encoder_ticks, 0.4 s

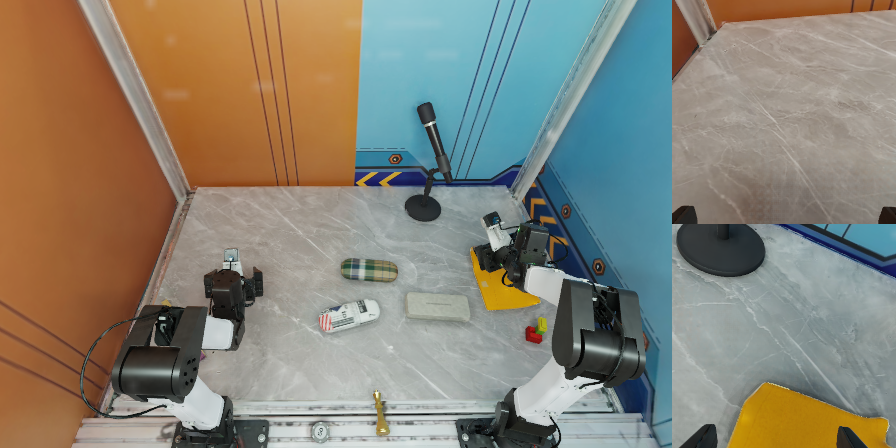R joints -13 96 49 10 -14 -29, 445 -365 91, 81 5 -59, 25 -93 26, 65. L joints -2 91 20 47 -13 3, 379 327 66, 90 20 -39, 15 -98 -14, 93. Camera -143 56 873, 65 0 -76, -1 -100 0
1898,3146,2605,2166,1894,1723,65,2020,3089,2279,2584,1896,2078,93

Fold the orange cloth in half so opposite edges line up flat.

1863,3273,2865,1820,1836,1426,49,2020,3089,2279,2584,1896,2078,93
